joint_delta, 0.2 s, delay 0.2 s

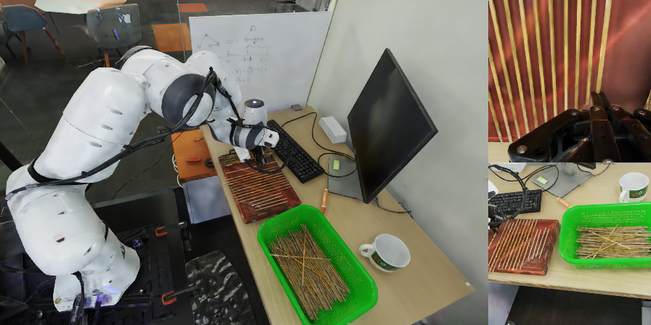R joints 26 45 2 -105 -17 157 39, 585 321 73, 15 0 -99, -5 100 -1, 3. Camera 249 -327 875, 25 62 -74, 95 -31 6

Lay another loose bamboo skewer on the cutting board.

R511533492520495528510497
